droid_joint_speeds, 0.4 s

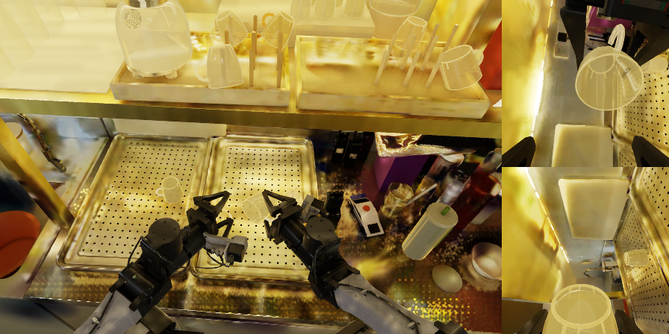R joints 34 56 24 32 -5 95, 285 -16 285, 78 63 -3, -8 5 -99, 60. L joints -31 30 28 -2 6 82, 237 77 314, 80 -59 -10, -16 -6 -99, 87. Camera -184 -6 940, 67 4 -74, 7 -100 1

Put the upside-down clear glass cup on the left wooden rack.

[-0.46, -0.45, 0.33, -0.77, -0.54, -0.98, 0.42, -0.26, 0.24, -0.12, 0.28, -0.89, -0.82, 0.04]
